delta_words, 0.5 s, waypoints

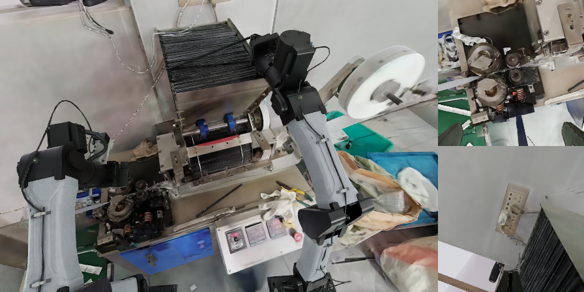R 88 242 583, -27 -15 95, 20 96 21, 5. L -329 520 329, -3 90 44, 100 0 7, 92. Camera 832, -2 76 65, 100 3 0

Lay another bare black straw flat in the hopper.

R right 1 up 9 near 8 tipaway 9 ccw 8 tipright 20 open 29 L right 0 tipaway 0
